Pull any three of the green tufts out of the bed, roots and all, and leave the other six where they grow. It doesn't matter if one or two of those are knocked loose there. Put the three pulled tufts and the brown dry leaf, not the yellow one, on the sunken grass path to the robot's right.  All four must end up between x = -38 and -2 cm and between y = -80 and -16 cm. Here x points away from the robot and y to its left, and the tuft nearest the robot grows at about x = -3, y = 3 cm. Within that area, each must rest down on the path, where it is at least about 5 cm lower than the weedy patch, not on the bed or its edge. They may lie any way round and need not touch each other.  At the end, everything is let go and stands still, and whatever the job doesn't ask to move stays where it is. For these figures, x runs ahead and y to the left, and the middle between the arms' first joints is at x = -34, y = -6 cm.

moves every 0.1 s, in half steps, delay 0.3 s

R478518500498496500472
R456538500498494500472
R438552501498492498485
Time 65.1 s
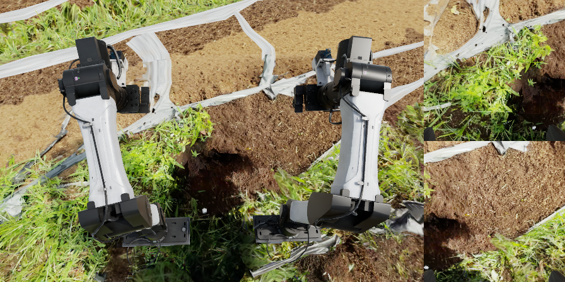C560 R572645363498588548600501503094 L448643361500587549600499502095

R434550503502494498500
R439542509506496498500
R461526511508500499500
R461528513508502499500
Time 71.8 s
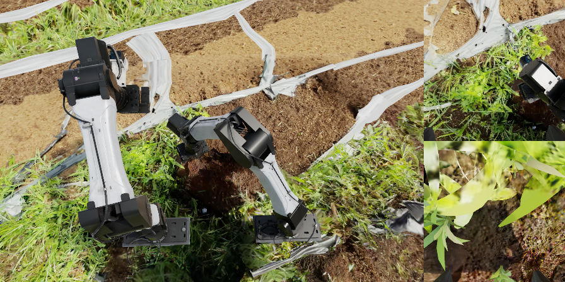C560 R484738369495599514590499543067 L448643361500587549600499502095

R517512485492498497500
R515510487494498496460
R513508489496498496460
R509506491496498498460
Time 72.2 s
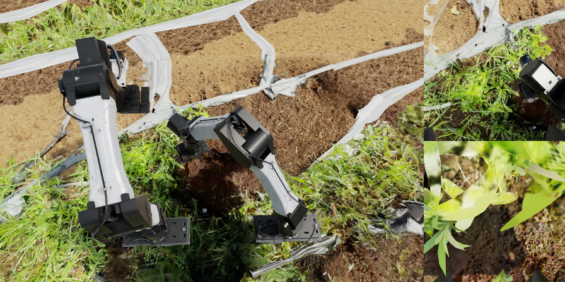C560 R484738369494599514590500543067 L447643361500587549600499502095

R501502490496498500473
R497500492498498500479
R497500492498498500479
R498500494498498500479
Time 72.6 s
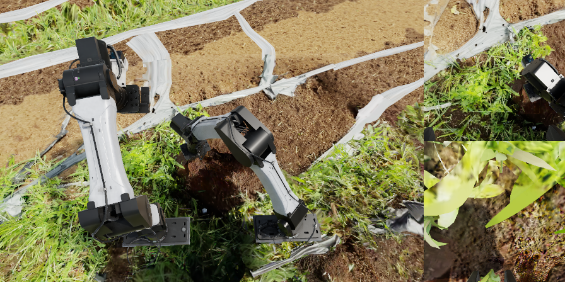C560 R487740369495599513590499543022 L447643361500587549600499502095

R499484492
R499468492
R502452494
R503438492
R515414487
R527394482
R535392481
R536408493
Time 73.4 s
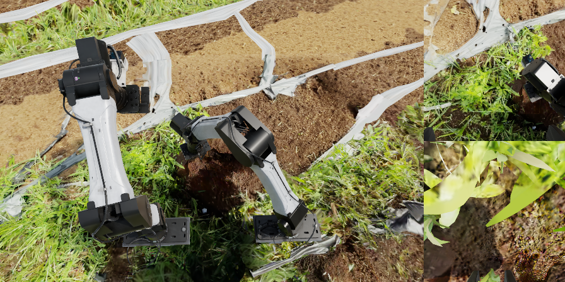C560 R487738368495599512590499544022 L447643361500587549600499502095

R528442500
R521464506
R511476513506502500490
R505476516506502502490
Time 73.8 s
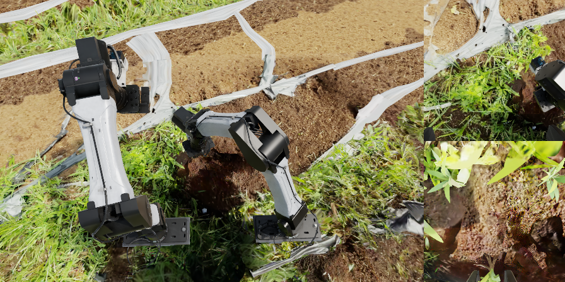C560 R491725364495599509589501545022 L447643361500587549600499502095

R501476516508504501490
R501476518508504501490
R499476518508504503490
R499478516508504503490
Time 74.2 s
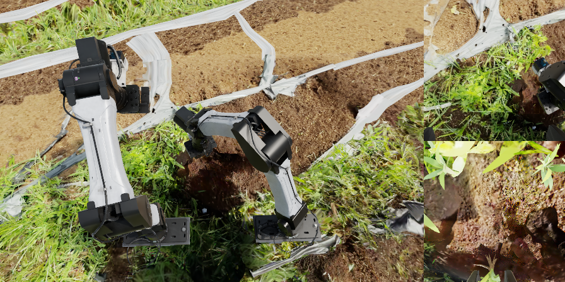C560 R493725363496600508589500546022 L447643361500587549600499502095

R499484514506502502490
R499492508
R498500506
R498500504
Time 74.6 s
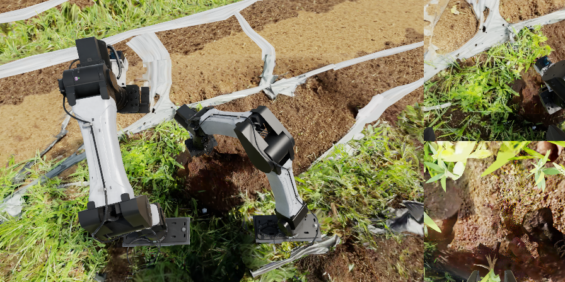C560 R493722364495599509589501545022 L447643361500587549600499502095

R496500504
R496500502
hold
R500504498
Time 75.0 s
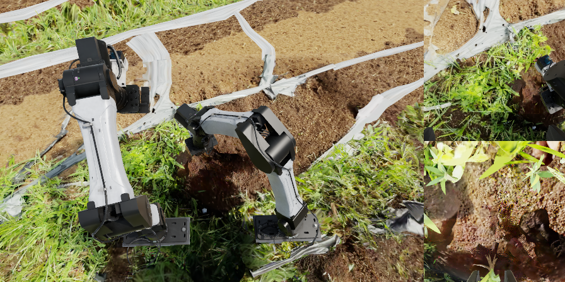C560 R493721364495599511589500545022 L447643361500587549600499502095

R502506498
R502506498
R500506498
R500506498
R527508492498508500490
R555510486498518500490
R583512479498526500490
R591502481500530502490
R583492487504530506490
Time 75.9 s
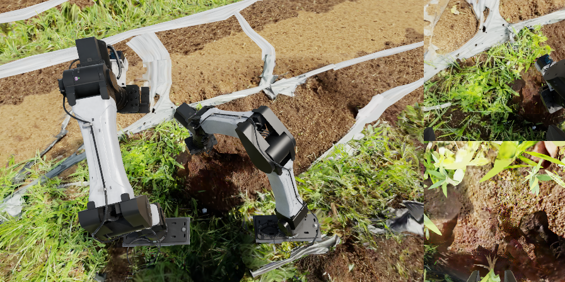C560 R494722364495599511590499544022 L447643361500587549600499502095

R550490496506522505490
R552496492506520505490
R559502489504522504490
R581506479502526502490
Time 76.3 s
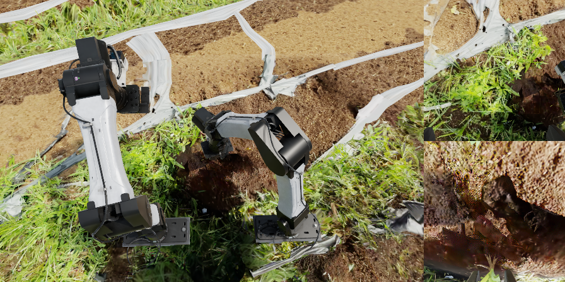C560 R509724360499600508595499530022 L447643361500587549600499502095

R559500489502522504490
R557500491504522504490
R561502489504524504490
R579506480502526502490
